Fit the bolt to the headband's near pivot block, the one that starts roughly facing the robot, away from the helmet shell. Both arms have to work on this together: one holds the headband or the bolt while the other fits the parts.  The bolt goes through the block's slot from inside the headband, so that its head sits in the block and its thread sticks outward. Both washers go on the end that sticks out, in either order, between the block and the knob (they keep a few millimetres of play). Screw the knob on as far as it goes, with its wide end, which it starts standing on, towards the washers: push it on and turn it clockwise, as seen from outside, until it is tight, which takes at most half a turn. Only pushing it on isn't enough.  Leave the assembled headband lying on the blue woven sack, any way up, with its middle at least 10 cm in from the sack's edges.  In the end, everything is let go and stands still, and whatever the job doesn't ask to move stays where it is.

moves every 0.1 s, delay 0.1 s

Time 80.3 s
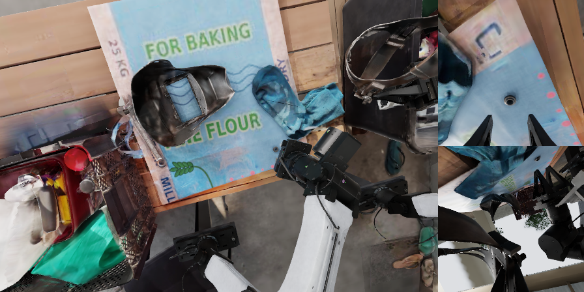C602 R604613258407531480508463407009 L565647218502600503476504403041

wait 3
L501503499
L502506499
L503507499
L504509499
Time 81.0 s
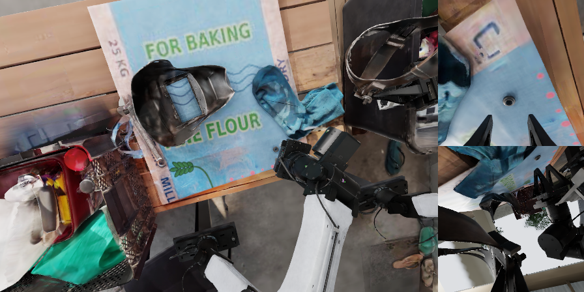C602 R604613258407530480508463407009 L565647218501600502476503403041

L505509500
L505508501
L506508502
L506509502
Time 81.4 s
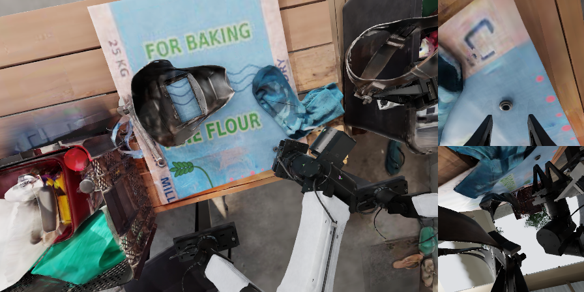C602 R604613258407530480508463407009 L564650217500600501476501403041

L506508502
L506509502
L506509502
L506508502
